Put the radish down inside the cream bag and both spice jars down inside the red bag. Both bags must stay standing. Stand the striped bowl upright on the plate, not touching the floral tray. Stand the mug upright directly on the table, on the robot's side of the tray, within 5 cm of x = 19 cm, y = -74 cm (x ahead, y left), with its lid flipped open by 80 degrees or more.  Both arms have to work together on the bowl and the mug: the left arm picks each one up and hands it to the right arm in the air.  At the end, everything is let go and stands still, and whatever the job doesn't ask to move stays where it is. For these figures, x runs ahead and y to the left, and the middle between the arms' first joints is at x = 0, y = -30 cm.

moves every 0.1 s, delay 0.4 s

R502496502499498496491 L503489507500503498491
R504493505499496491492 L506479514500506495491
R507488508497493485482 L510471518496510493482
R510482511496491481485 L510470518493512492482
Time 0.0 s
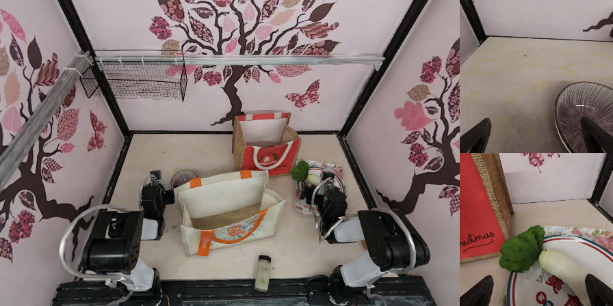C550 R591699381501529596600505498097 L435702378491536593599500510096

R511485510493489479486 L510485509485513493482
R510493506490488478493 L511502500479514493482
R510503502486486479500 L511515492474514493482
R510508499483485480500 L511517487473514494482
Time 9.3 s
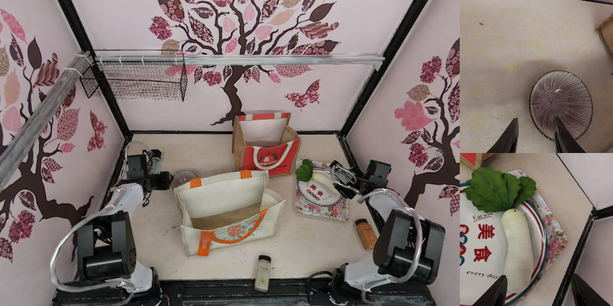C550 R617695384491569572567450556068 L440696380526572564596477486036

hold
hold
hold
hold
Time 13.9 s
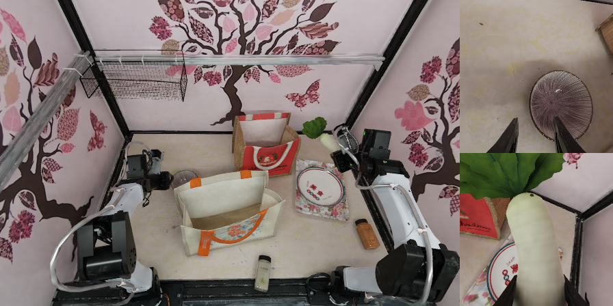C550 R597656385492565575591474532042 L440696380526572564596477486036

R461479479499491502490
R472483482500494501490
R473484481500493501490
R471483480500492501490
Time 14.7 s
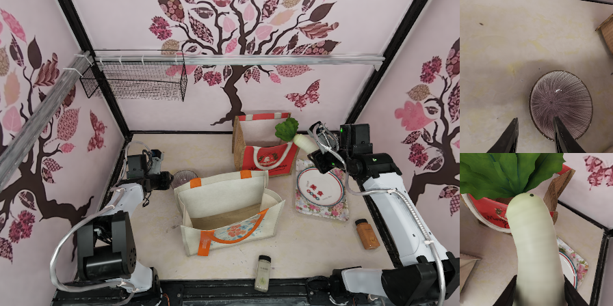C550 R573649377476569569584479551042 L440696380526572564596477486036

R464486478499489501490
R472489483499491501490
R473492483498492500490
R472494482497491500490
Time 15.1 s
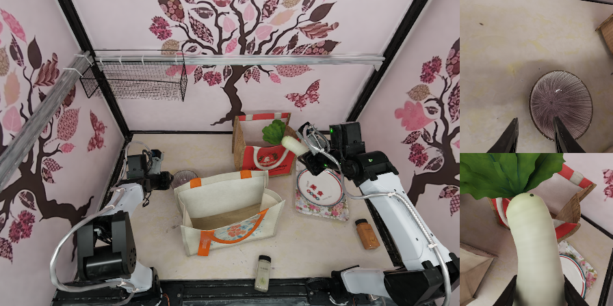C550 R562645372469569565578479559042 L440696380526572564596477486036

R464493478497488500490
R473493483498491500490
R474495482498491500490
R473497480498491499490
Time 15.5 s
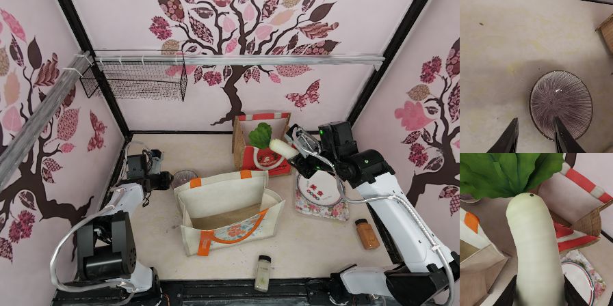C550 R551642367461570560570480568042 L440696380526572564596477486036

R465497476497488499490
R474497482498491499490
R476499482498492499490
R475502480497492498490
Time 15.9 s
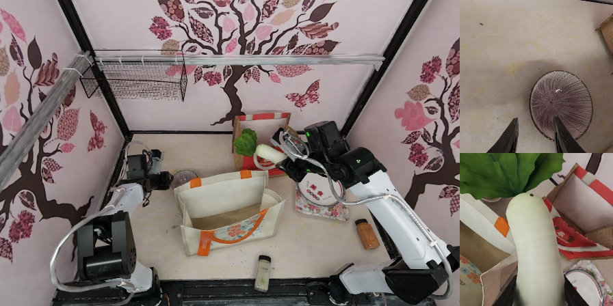C550 R540641361455572553562481577042 L440696380526572564596477486036

R467503475496489497490
R475502481497492498490
R479505482497493497490
R482506482497493497490
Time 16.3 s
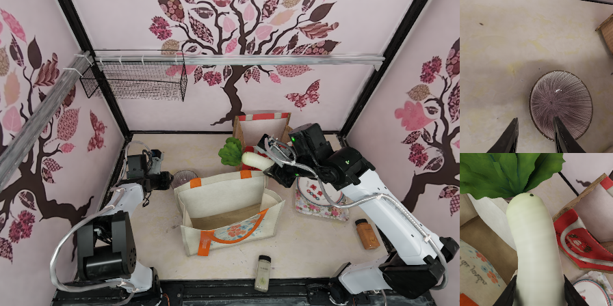C550 R530641355451574546552483584042 L440696380526572564596477486036

R480505481498493497490
R481504483498493498490
R487503487498495498490
R490501490499497498490
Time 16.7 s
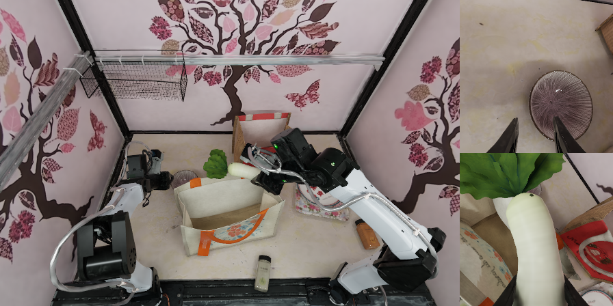C550 R521643348449577538543484589042 L440696380526572564596477486036

R492501492499497499490
R494501492
R495501493499498499490
R495501493
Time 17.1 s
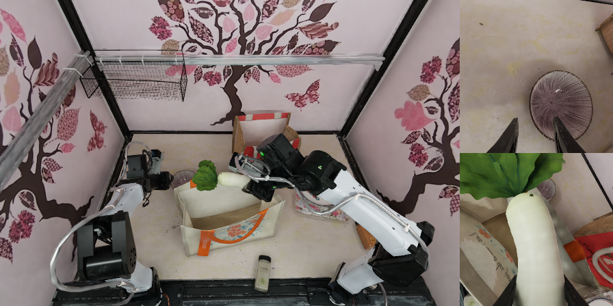C550 R515646344449579533536485592042 L440696380526572564596477486036

R494501494500498499490
R495501494500498499490
R498499496
R500498498
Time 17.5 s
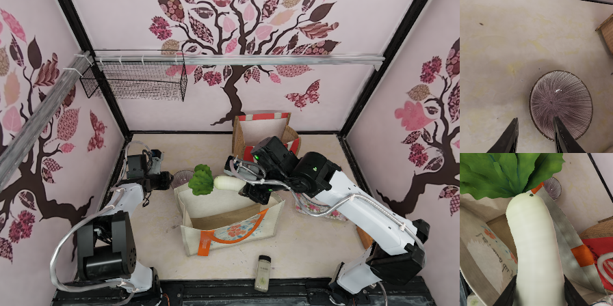C550 R512647341449580531533486593042 L440696380526572564596477486036

R501497499
R501497499
R501497499
R501497499
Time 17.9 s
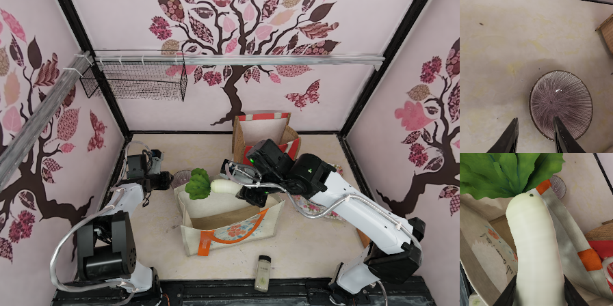C550 R511648340449581529532486594042 L440696380526572564596477486036

R501497499
R501498499
R501498499
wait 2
R501505498498496498490 L501509505501499501500
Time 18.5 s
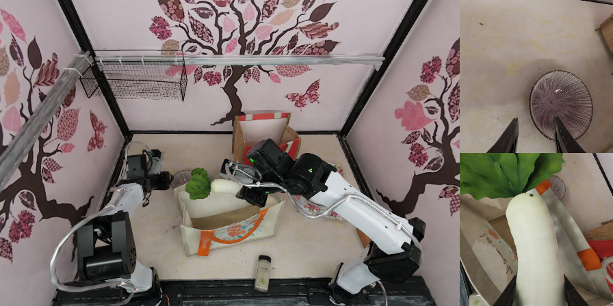C550 R511647340449581530532485594042 L440696380526572564596477486036

R501511497496493496490 L501518511
R501518496493490494490 L503529514
R499524495491488493490 L505537514
R500527495489487493490 L507535512
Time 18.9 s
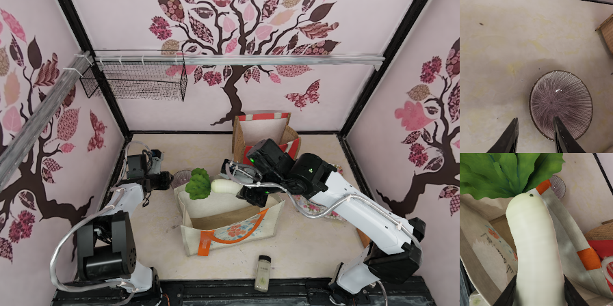C550 R511647340450581529531485594042 L440696380526572565596477486036

R501526495488487494490 L507531511
R500524494488488495490 L504518508
R500523494488489496490 L503509504
R500523494487490496490 L503504501501499500491
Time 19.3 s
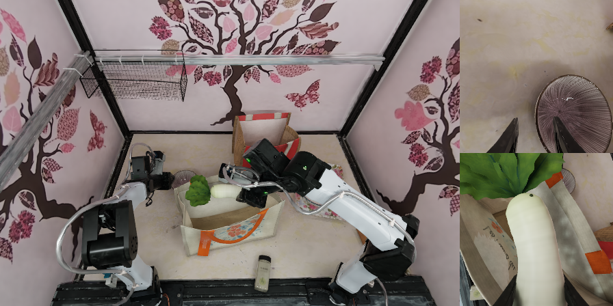C550 R511653339453586520522489597042 L440706385525573564597478487036

R500524494486491496490 L503504499500499500491
R500524495486492496490 L503505497499500500482
R500524495486492496490 L503505496499500500482
R500524495486493495490 L501504497499500500485
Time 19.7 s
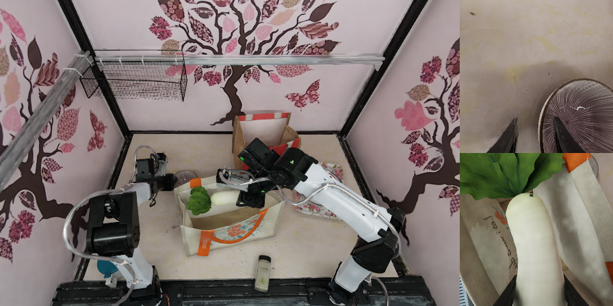C550 R511660339457590508513498599042 L440709388525571566597478487032

R500523495487495495490 L500504497499500500490
R500523494487496495490 L500503498499500500493
R501523494488496494490 L500503497499500500495
R501523495489497494490 L500503497499500500495
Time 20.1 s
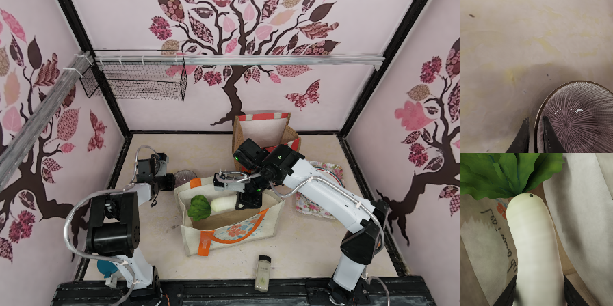C550 R510667339462593496508508599042 L441710388525571566597478487007

R501524495490498493490 L500503497
R501524494491498492490 L500503497
R500524495492498492490 L500503497
R501524496495499490490 L500503497
